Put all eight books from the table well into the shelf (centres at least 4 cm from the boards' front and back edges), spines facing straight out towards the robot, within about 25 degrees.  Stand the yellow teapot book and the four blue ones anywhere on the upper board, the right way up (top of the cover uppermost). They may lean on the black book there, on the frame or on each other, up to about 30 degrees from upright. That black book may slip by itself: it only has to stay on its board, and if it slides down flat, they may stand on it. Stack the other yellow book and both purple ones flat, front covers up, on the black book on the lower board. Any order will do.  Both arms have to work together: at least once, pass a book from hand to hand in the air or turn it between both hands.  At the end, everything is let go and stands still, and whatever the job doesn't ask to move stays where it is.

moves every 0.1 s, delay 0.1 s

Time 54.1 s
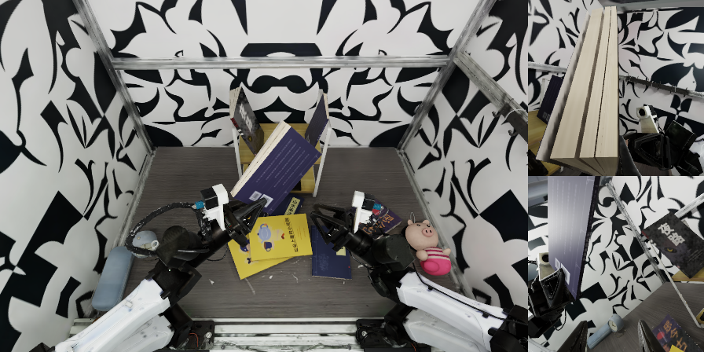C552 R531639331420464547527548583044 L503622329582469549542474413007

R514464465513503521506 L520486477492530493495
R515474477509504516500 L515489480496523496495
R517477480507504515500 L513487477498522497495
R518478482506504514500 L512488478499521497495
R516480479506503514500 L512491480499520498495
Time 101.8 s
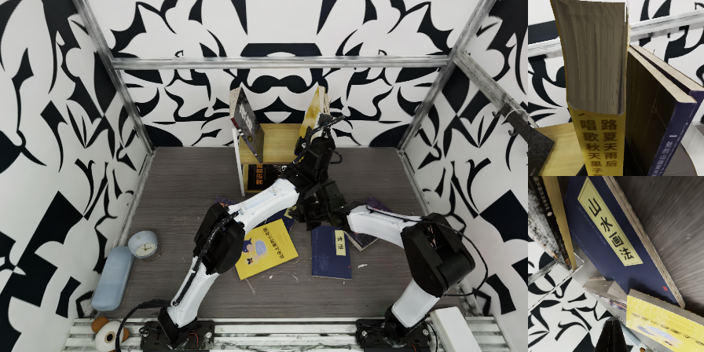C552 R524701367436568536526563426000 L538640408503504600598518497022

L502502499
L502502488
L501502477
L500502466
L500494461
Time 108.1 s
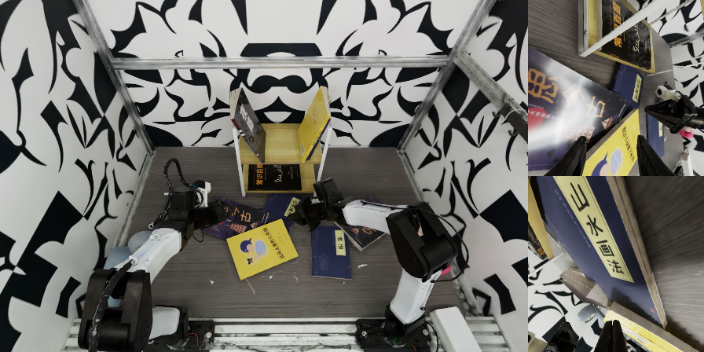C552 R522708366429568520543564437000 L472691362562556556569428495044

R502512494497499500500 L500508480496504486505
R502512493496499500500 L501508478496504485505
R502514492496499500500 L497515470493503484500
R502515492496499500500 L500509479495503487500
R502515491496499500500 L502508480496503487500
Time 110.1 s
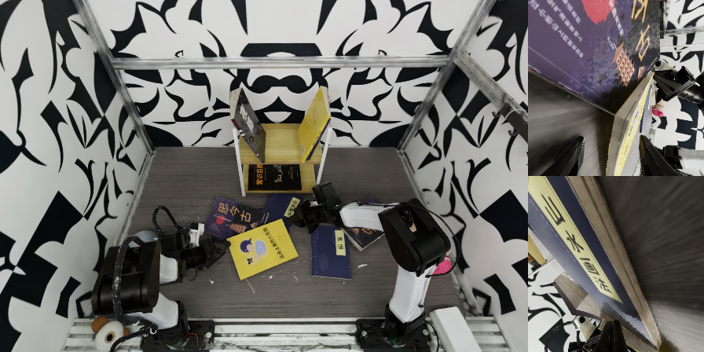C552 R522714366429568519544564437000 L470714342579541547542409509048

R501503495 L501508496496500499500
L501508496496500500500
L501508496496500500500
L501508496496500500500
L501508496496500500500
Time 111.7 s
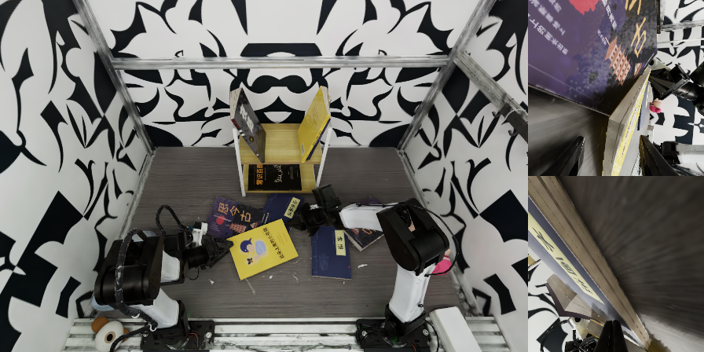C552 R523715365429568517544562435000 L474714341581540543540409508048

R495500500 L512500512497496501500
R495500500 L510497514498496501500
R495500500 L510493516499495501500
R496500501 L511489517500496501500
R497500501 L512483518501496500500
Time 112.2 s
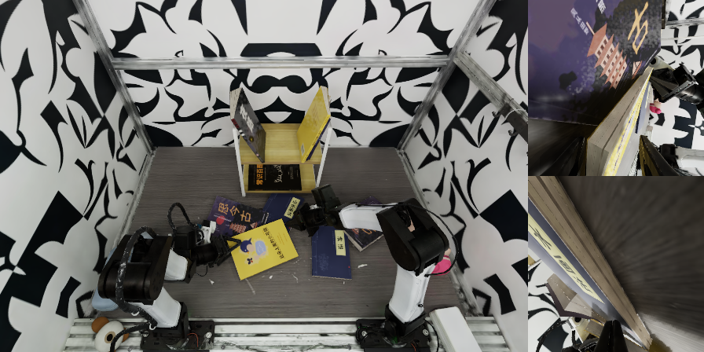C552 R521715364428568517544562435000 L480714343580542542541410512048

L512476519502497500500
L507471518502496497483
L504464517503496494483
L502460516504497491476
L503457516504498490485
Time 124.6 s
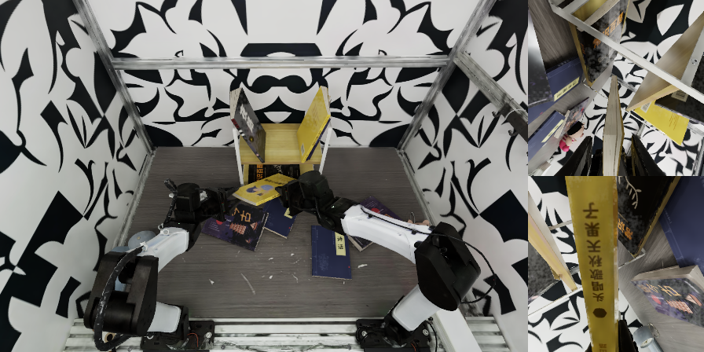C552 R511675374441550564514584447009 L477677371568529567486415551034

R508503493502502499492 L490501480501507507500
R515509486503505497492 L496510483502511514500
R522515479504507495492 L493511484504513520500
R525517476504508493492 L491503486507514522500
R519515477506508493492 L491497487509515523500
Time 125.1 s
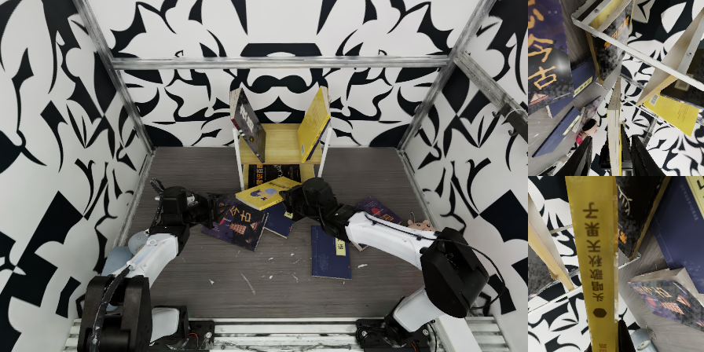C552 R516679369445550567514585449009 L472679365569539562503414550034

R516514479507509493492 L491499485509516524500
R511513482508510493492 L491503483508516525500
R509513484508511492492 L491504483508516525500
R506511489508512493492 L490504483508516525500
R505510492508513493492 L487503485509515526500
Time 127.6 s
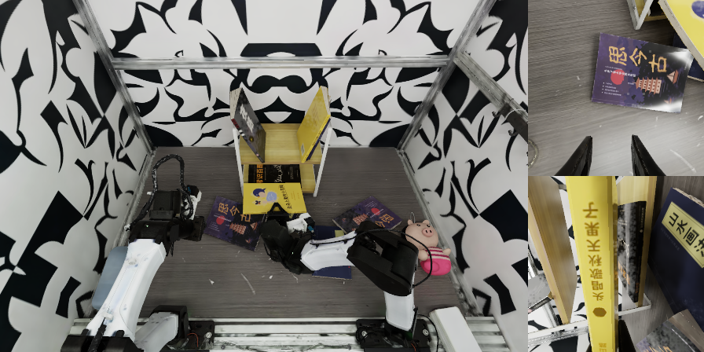C552 R512691370498523597498597477009 L451684347519582554597494476034

R507509498500506495492 L496504495500503507500
R506510497500505495492 L498503496500502504500
R506512497499504494492 L499502496500501503500
R506513497499504494492 L499502497
R506512497498503494492 L499501497
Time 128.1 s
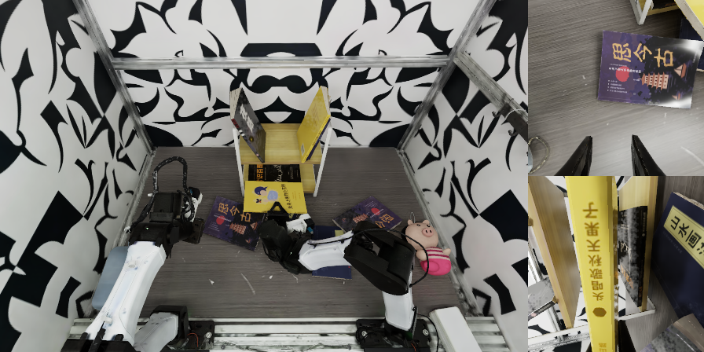C552 R512691370502521598497598479009 L450685346516583554596498474034

R505509498498502495492 L499501498
R503505499499501497492
R502503499
R501502499
R500502499
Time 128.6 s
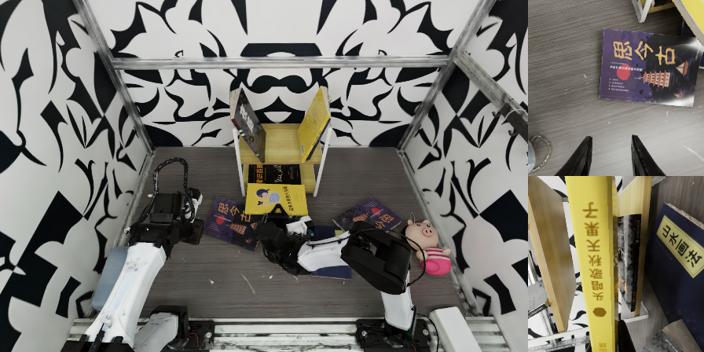C552 R513693369505522598500598478009 L449685346515583554596500473034

hold
R500502512
R501503524
R500503535
R500501542
R498498542501497502492
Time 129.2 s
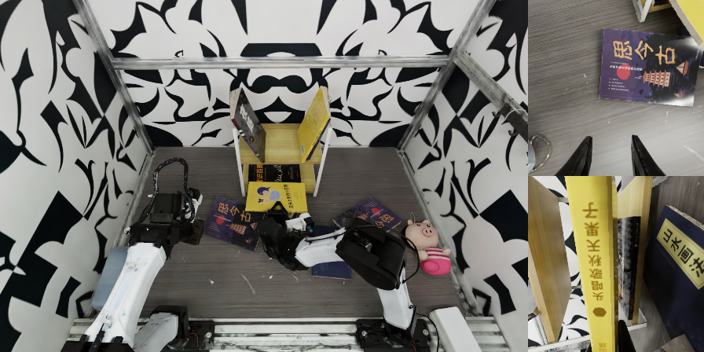C552 R515695377508523597502597477009 L449685346515583554596500473034

R495497540502495502492
R493497540502495502492
R493497540502495502492
R493496541502495502492
R494496540502495502492
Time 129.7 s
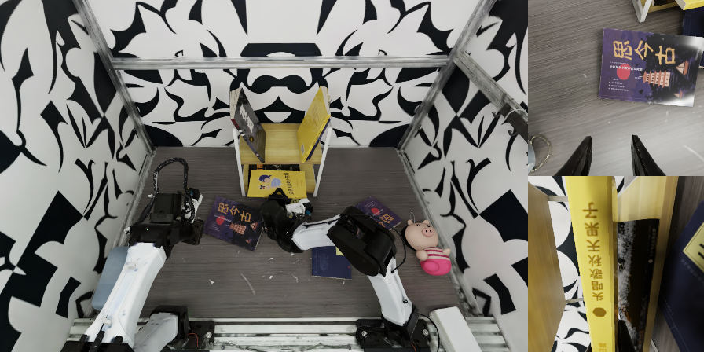C552 R515697392508522597502597477009 L449685346515583554596500473034

R494496539502495502492
R494497537501495502492
R494499533501495502492
R494500529500495501492
R495501521500495501492
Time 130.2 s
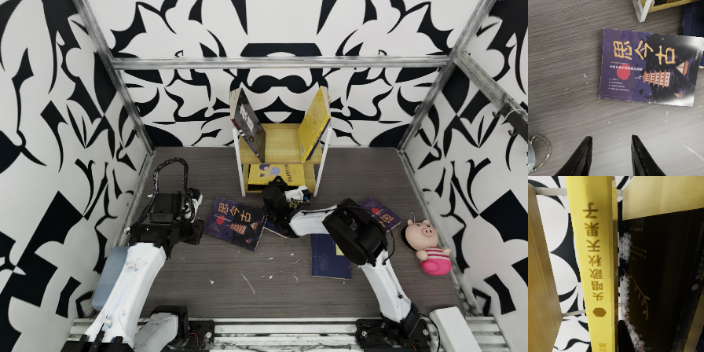C552 R515697405507521597500598479009 L449685346515583554596500473034

R495501518499495500492
R496500516499495501492
R495499517500496501492
R497498516500496501492
R497498513500496501492
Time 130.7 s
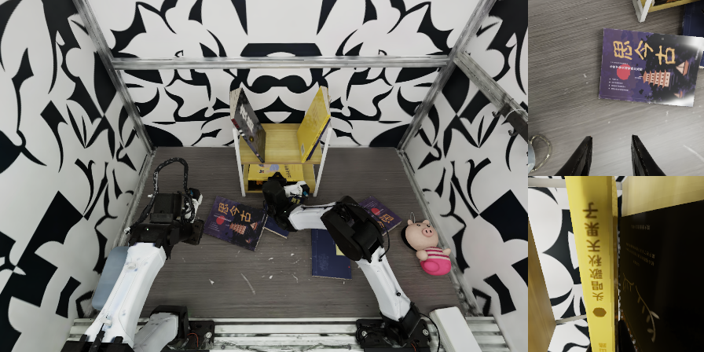C552 R514699410506523597501597477009 L449685346515583554596500473034

R497500511499496501492
R497501512498497501492
R497502512497497501492
R498501510498497502492
R499500508499497502492
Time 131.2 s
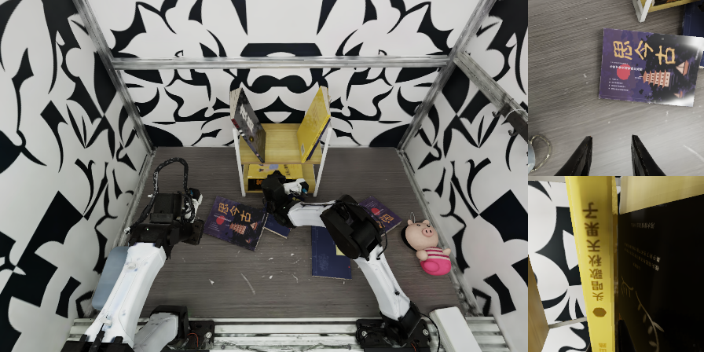C552 R514700413506526596503597474009 L449685346515583554596500473034

R498499506500497503492
R498498506500497503492
R498498506500497503492
R498498506500497503492
R498498505501498502492
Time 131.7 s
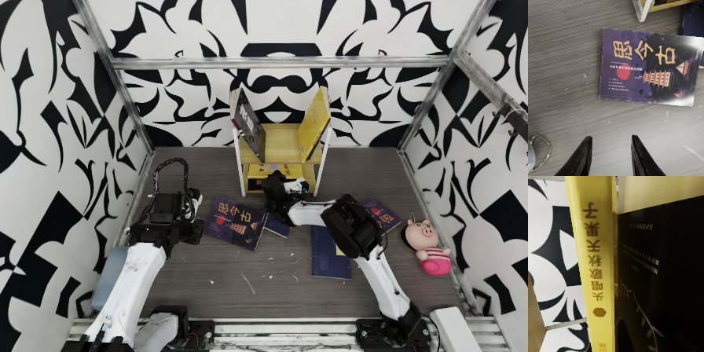C552 R514700413505527596502596473009 L449685346515583554596500473034

R498498503
R498497502
R498496501
R499496501
R500497501
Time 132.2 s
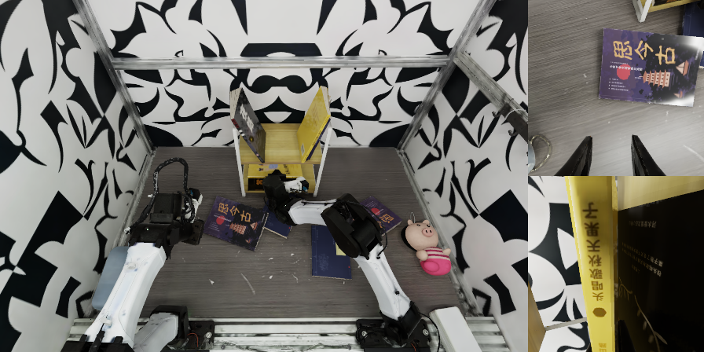C552 R513701414503527596502596473009 L449685346515583554596500473034

R500497500
R500498500
hold
hold
R501500501497500500514
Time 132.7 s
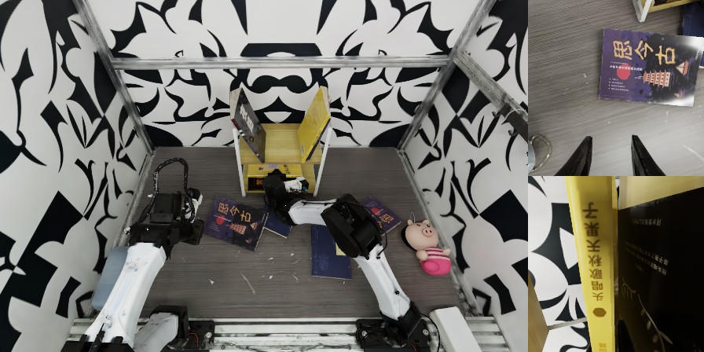C552 R513700414503526597501597474009 L449685346515583554596500473034

R501501502494500500512
R501502501490500499520
R502505499487500499510
R503510494486499498510
R503511491487499498505
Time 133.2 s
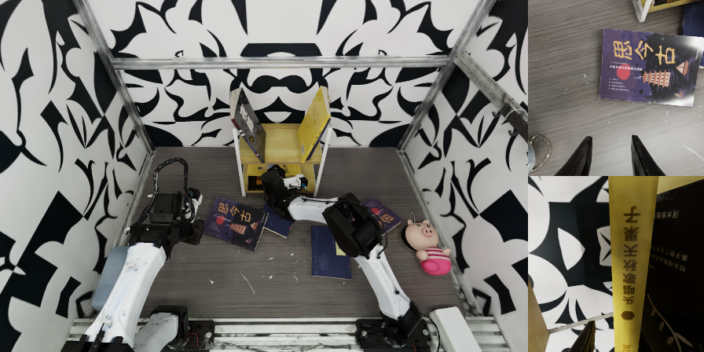C552 R512699416503531595499595469032 L449685346515583554596500473034

R504508484490499498500
R503502480493500499500
R503498475495500499500
R504497471496500498500
R502495464496500498500
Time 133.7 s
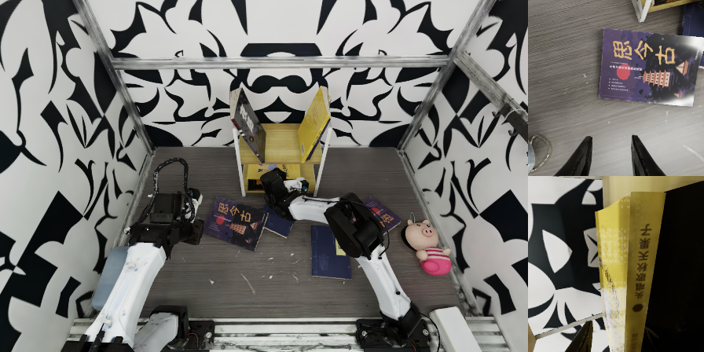C552 R513702413503537593500593463034 L449685346515583554596499473034

R502493460497501498500
R503490456
R505489457
R507491462
R509496473499503498500
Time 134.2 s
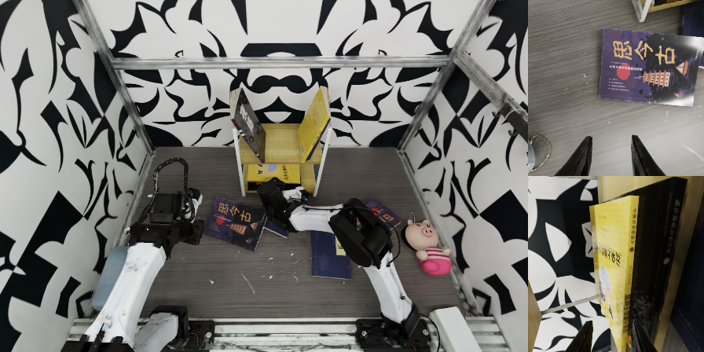C552 R511700399501538592500592462034 L449685346515583554596499473034

R510500477498503498500
R511502478497503497500
R510502476497502497500
R508500477498502497500
R509501478498502497500
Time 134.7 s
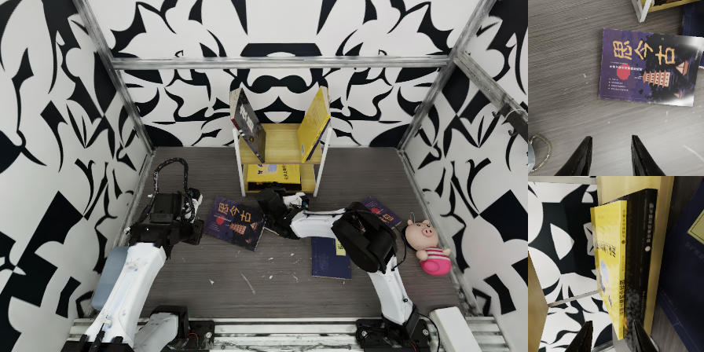C552 R511699393501537593499593463034 L449685346515583554596499473034

R509501480498502496500
R510501481497502496500
R510500481497502496500
R510501482497502496500
R511503484497501496500
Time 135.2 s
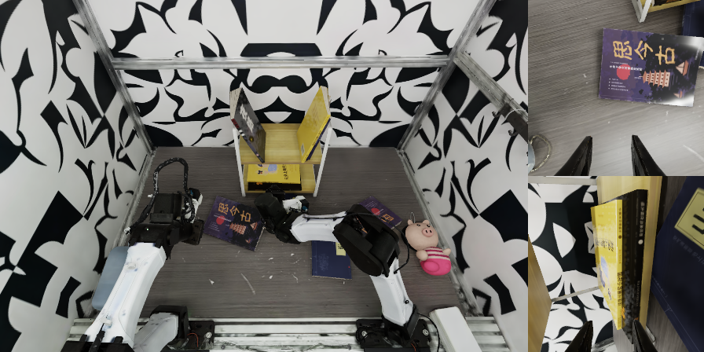C552 R510698390501536593497593464034 L449685346515583554596499473034

R511505487496501495500
R511505488496501495500
R510503489497501496500
R510503489497501496500
R508503491497501496500
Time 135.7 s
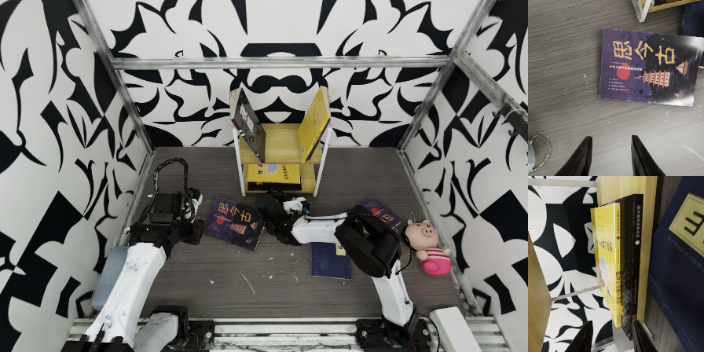C552 R511698388501537593498593463034 L449685346515583554596499473034

R506504494497501496500
R504505496498501497500
R503505498
R501503499
hold
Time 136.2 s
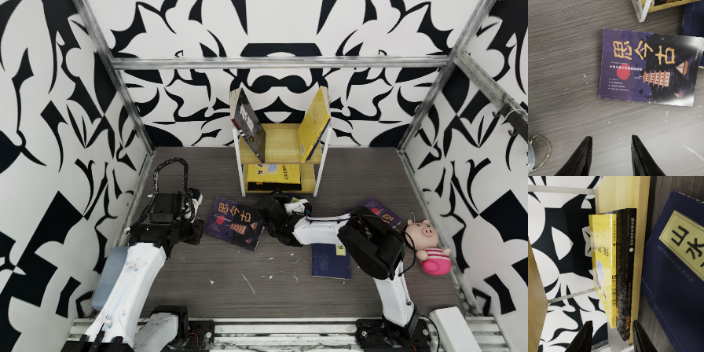C552 R513699386504539592501592461034 L449685346515583554596499473034

hold
hold
R509502501497499499495 L510504502499495494500
R518504502493499497495 L520508503499491488500
R525504501490498496491 L528511505498487483500
R527502502488497497494 L529512507498484480500
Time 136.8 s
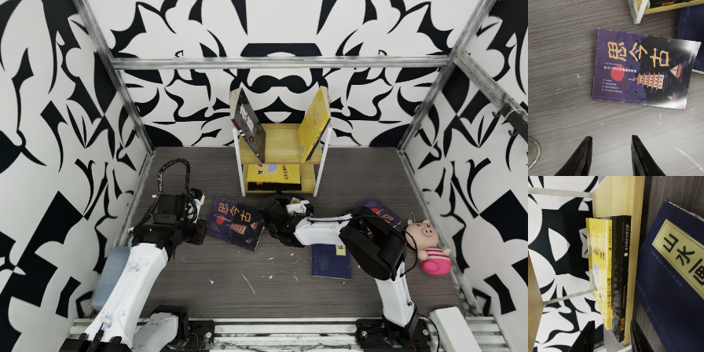C552 R517700385505543590504590457027 L454687345519583553597492477034

R526503500487496497492 L529510510499481478500
R522506498486494497495 L529509511500480477500
R519510497485494496492 L530509512499480477505
R518513497484494495495 L530508513500480477505
R517514499484494495493 L529507514500479477505
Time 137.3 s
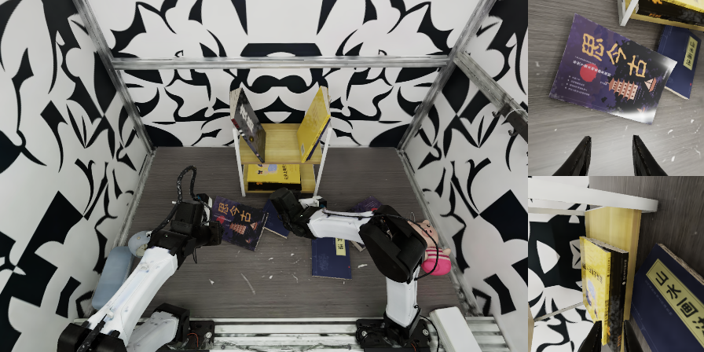C552 R526699386506553585506584447017 L466692346529579554595469494037

R516513500484494495495 L528507514500479477500
R514510504485495497495 L527506516500478478500
R511507507486495498500 L526506517501478478500
R509507509487496499500 L526505517501477478500
R509511509486496498500 L525504517502477478500
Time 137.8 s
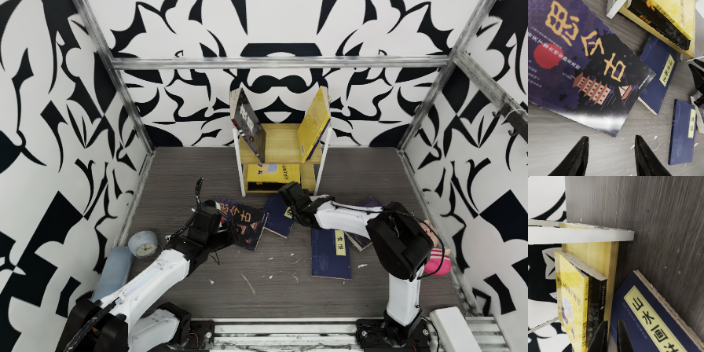C552 R534703386508567574512573433007 L479697347538573557583446514040

R508517509486496498500 L526503518502477478500
R508523510486496497500 L525503518502477477500
R508530509487497497500 L525502518502477477505
R507532508487497497500 L525502518502477477505
R505529509490497499493 L525500518503477477500
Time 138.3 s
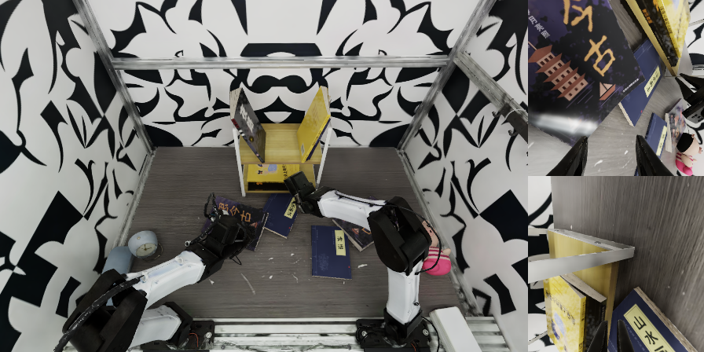C552 R538706390509574566514565425007 L491703349542565563562429532043

R503525510492497500493 L525501518503476477500
R501523511494497500500 L522502518503477478500
R500523512495497500500 L520504518503478479500
R498521512496498500500 L514507519504482482500
R498519511497498501500 L510507519504485486500
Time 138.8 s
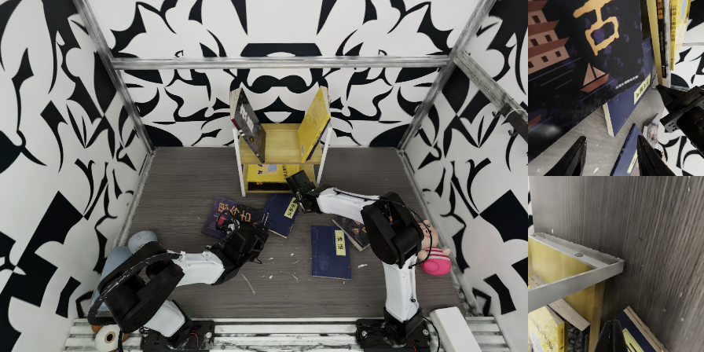C552 R540713393510579561516559421000 L503709352542557571535418546044

R497515510498498501500 L505504517504488490500
R497513510498498502500 L503502514505491493500
R497512511 L503501513505494495500
R498512511 L502503511504495497500
R498512509 L501502510504496498500
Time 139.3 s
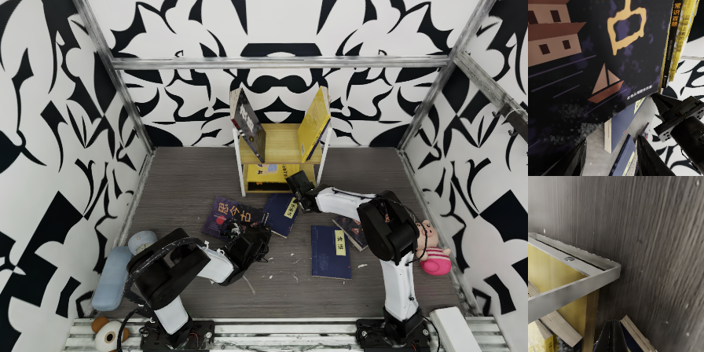C552 R540715394510579560516558420000 L504714355541553574525416547044

R498514508 L500502509504496499500
R497516507 L499503508503496499500
R497518507 L498505507503496500500
R498519506 L498507506503497500500
R498517505 L497507505502497501500
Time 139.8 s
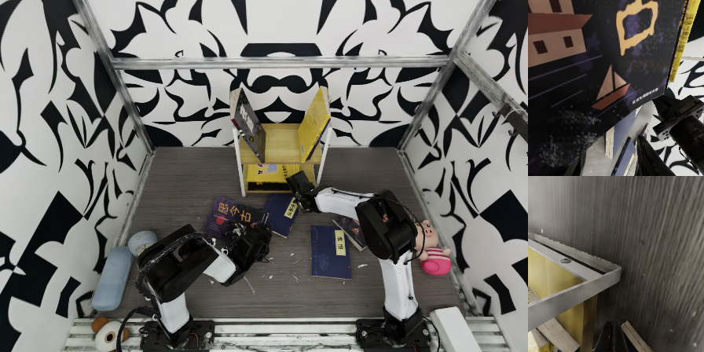C552 R540717395509579561516559421000 L505715356542551575523414546044

R499515504 L495506504501497502500
R499514504 L494507503500497503500
R500514503 L494507502500497503500
R500514503497498500500 L494507502500497503500
R500515502497498500500 L494507502500497503500
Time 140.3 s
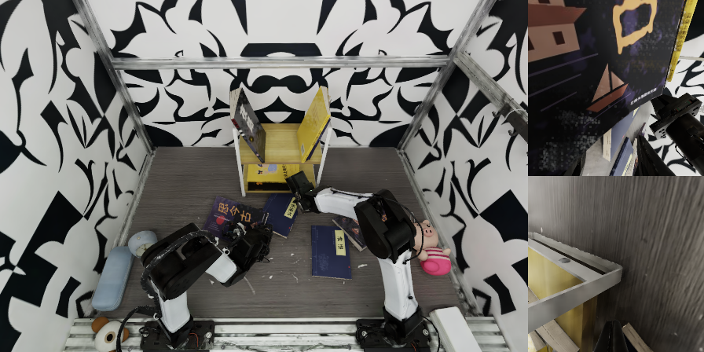C552 R540717396509579561516560421000 L506715357542550576522413544044

R500513502 L494507502500497503500
R499510499497499500500 L494507501499497503500
R499508496497499500500 L494507500499498503500
R500507495497499499500 L495507499498499503500
R500506495 L496507499498499503500
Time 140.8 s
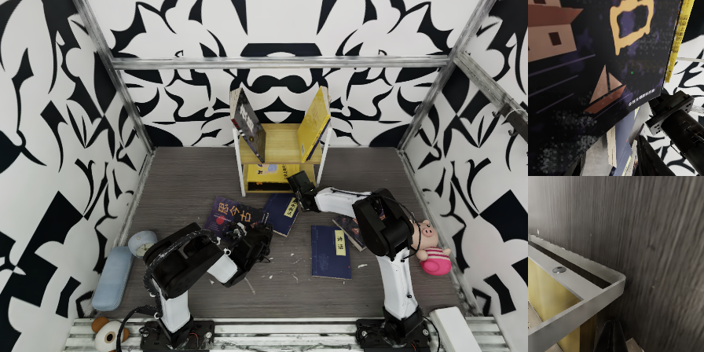C552 R540719398508579561515560421000 L506715357542548577521412543044

R500506495 L496507499498499503500
R500506495 L496507499498499503500
R500505496 L496507498498499502500
R500504496 L496507498498499502500
R500505496 L496506498
R501504496 L496506498
R501504496 L496506498
R501504496 L496505498
R501504496 L497505498
R501504496 L496505498
R501504497 L496505498
R501504497 L497505498
R501504497 L497505498
R501504497 L496505498
R501504497 L497505498
R501504497 L497505498
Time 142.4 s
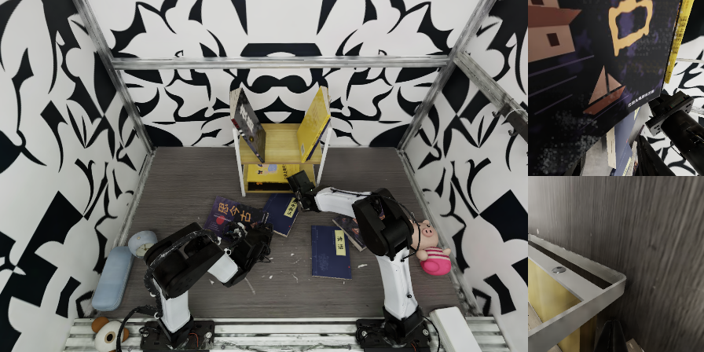C552 R540719398508579561515560421000 L506715358541548578522412543044

R500502495 L499503503
R499500492 L501502508
R498499490 L504502514
R497498488 L506502517
R497500489 L506500518
R498502490 L507497516
R498502491 L509494516
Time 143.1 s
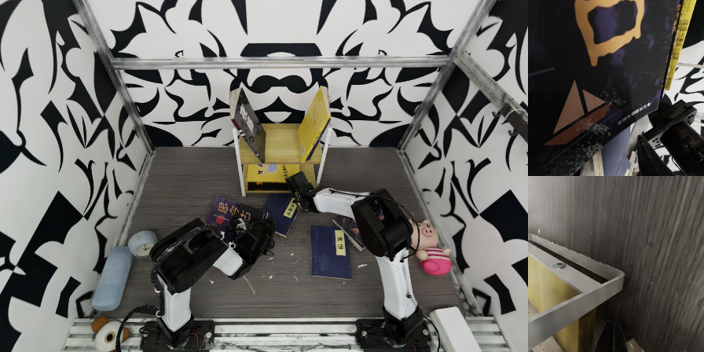C552 R540719397510578562516560422000 L508715363538550578522413545044

R498502491 L511490517499503500500
R498502491 L513488517500504499500
R498502491 L515485517501504498500
R498502491 L515490511502505496480
R498502491498499501500 L514495506503505495480
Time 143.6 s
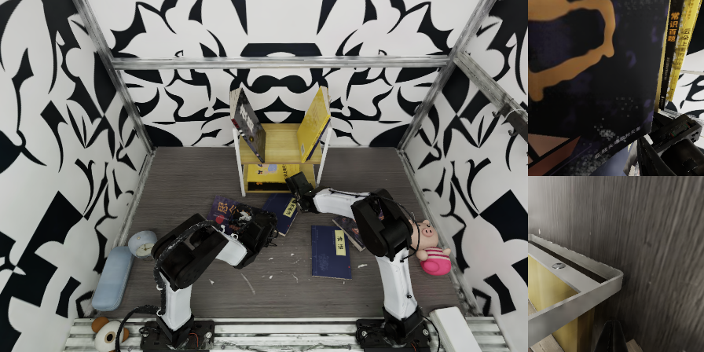C552 R540719397510578562515560422000 L508716370533555577525416549036

R498501492497499501500 L513494502504505494478
R498502492497499501500 L513491501504505493487
R498502492497498501500 L510491495505506493485
R496502491497498502500 L507495488504506494488
R496502491496498502500 L502496478504506494488
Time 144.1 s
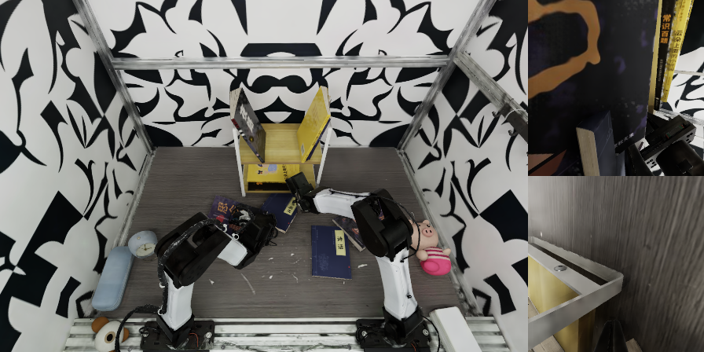C552 R541719397511577563515561422000 L509713371536547581522412542018

R496502491496498502500 L496499469503505495491
R497502493497498501500 L490496460503504496486
R499501496 L488493455502504496488
R500501498 L492499463499505499492
R500492494 L493494466498505499494
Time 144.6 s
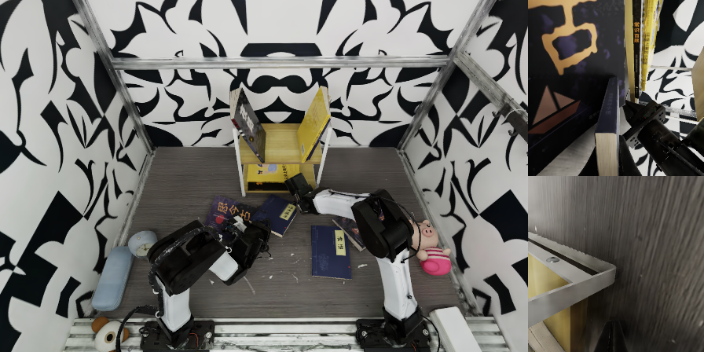C552 R539719395509578561516560421000 L504708362538536585516407532008

R501483490 L495484469500505498494
R501474487 L495476469500505498494
R503466490 L498470474500504497494
R503466501505503502500 L504472485501504496494
R503466511508504503500 L508476492502504495494
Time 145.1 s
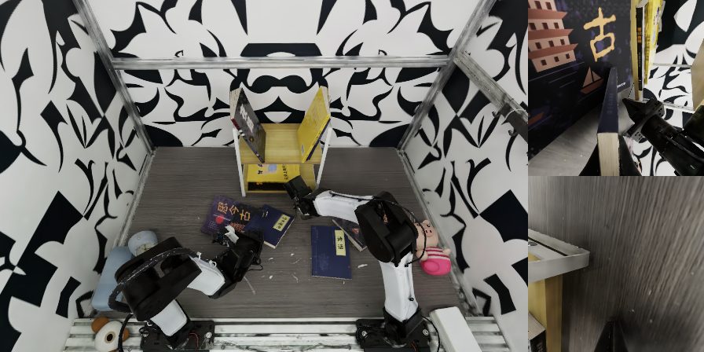C552 R539719386509585552521549416000 L498705351537542583521409536007

R501466520512505505500 L511478498504504493494
R500466523513505505500 L512479499505504493494
R500466524513505505500 L512479499505504493494
R500466524513505505500 L512479499505504493494
R499466525514504505500 L512479500505504493494
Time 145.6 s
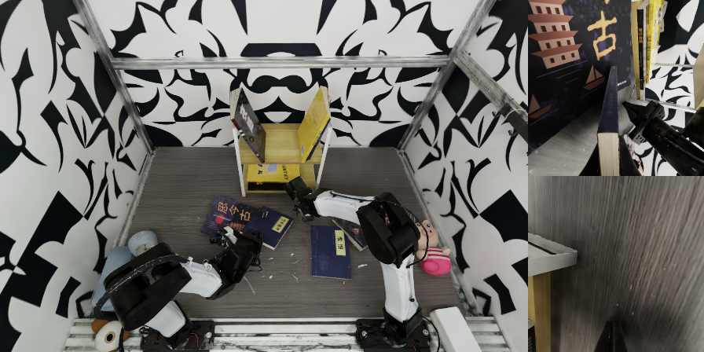C552 R540719384510586550521547415000 L498705350537542583521409537007

R497468525514504505500 L511480501505504493494
R497473523513503504500 L510481502505503493494
R498481519510503503500 L508483503505502494494
R499488514507502502500 L507485503504501495494
R498493509504501501500 L505488503504501496494
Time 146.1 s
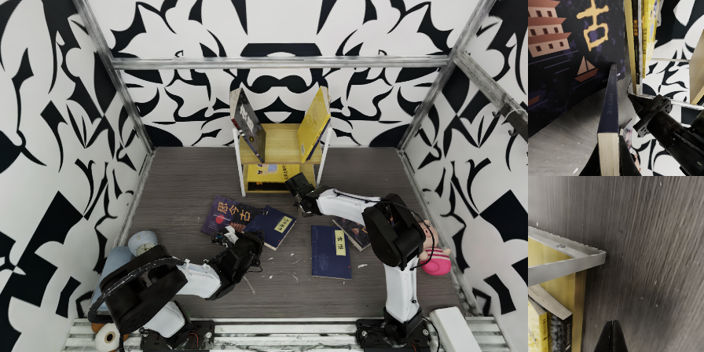C552 R539713388508581557518555419000 L500702350540540582520408535007

R498496504 L503491503503500497494
R498499501 L502494502
L501498502
R500502498
R500502498
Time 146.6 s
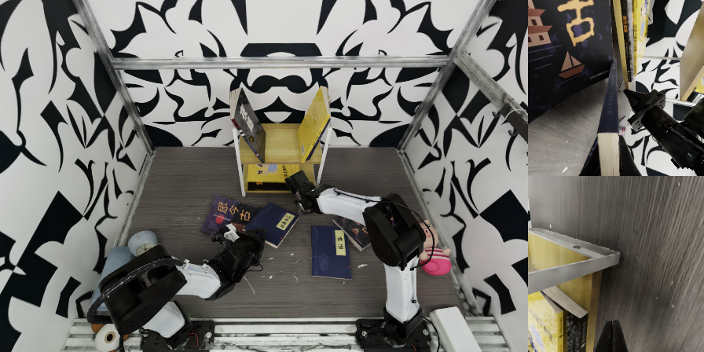C552 R539711390508579560516558421000 L501700350542536583517407532007

R500502498
R500502498
R500502498
R500502498
R500502499
R500502499
R500502499
R500502499
hold
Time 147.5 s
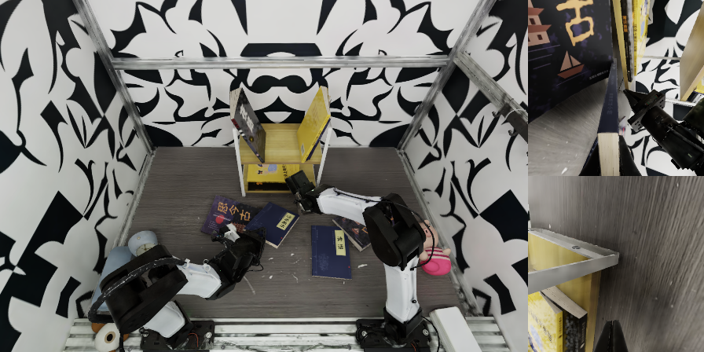C552 R539711390508580560516558420000 L501700350542536583517407532007

R499494495498495500514 L499497500506500506494
R498486490496490499506 L500493500512500511494
R497479485495486499505 L499489500517500515494
R497473482495484500500 L497486501520499517494
R498475480494483500505 L492485501521497519494
R500480477493482499505 L489486500521495521494
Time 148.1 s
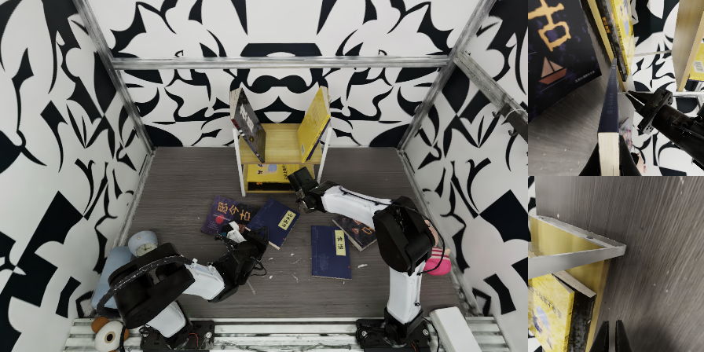C552 R538702387501581558527556422006 L503696351539527588532406515007

R501486475491482498505 L486488500520493522494
R501488474491482497500 L484489500519492523494
R501489473491481497505 L482490500518490523494
R500487474492481498500 L480491500516490524494
R500485475492481499506 L481492500514489525494
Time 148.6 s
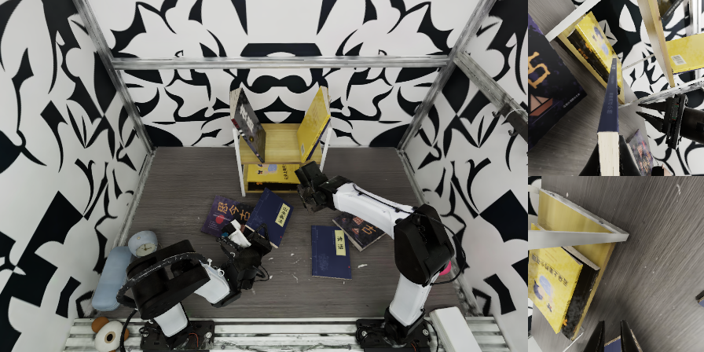C552 R538694379492585552544550425014 L501692351526514595555417497007

R499484476493481499500 L482492499513489526494
R499483477493481499506 L486494498511490527494
R497480478494481500500 L489495498510491527494
R497478479494481501506 L495494498509492528494
R498478479494481501500 L501493498508494528494
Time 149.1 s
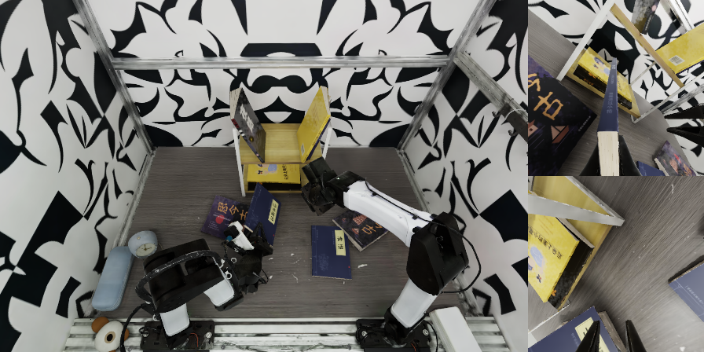C552 R539687372484589543559543432023 L497690351513506599579439493007

R498479479494481500506 L508493496506496529494
R498480479493481500500 L511494495505498530494
R498480478493481500507 L516496493505500531494
R499479477493482500505 L519499492504502532494
R500478476493482500508 L524499490504504532494
